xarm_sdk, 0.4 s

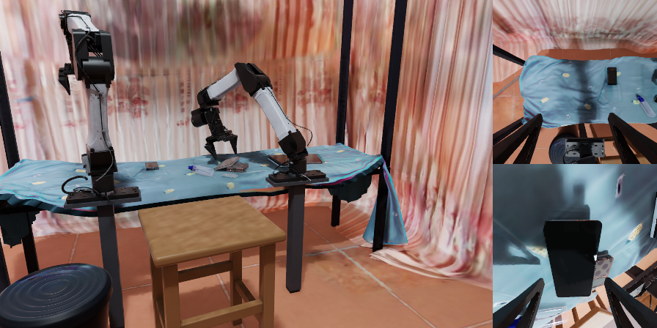R 299 -136 50, -18 -27 -95, -49 -81 32, 88. L 276 372 316, 49 2 -87, 1 -100 -2, 95. Camera -1072 228 367, 92 -31 -25, -32 -95 0
right.set_servo_cartesian([299.4, -135.8, 50.1, 161.4, 0.8, -31.4])
right.set_gripper_position(787)
left.set_servo_cartesian([275.5, 372.4, 316.2, -178.9, -29.1, 0.3])
left.set_gripper_position(850)

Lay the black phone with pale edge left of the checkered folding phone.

right.set_servo_cartesian([302.0, -140.4, 29.3, 163.1, 0.2, -30.8])
right.set_gripper_position(778)
